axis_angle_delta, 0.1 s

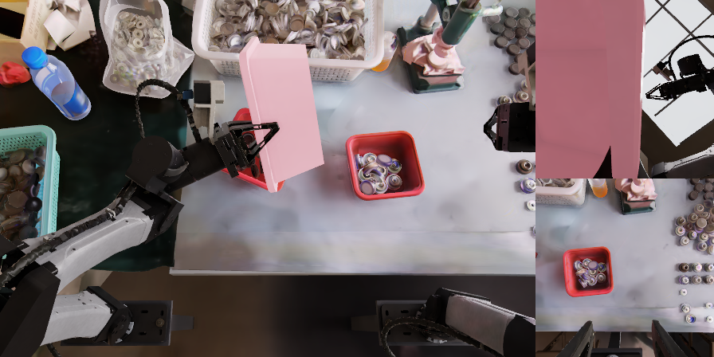R 276 -352 310, 44 0 -90, 1 -100 0, 52. L 292 6 282, 39 -91 13, -67 -18 72, 9. Camera -2 9 863, 34 0 -94, 0 -100 -1

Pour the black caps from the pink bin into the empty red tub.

right position: 0.0 0.0 0.0; rotation: -0.66 0.70 -0.27 0.1
left position: -0.6 1.6 1.2; rotation: -0.92 -0.27 0.27 6.0; gripper: 0.0
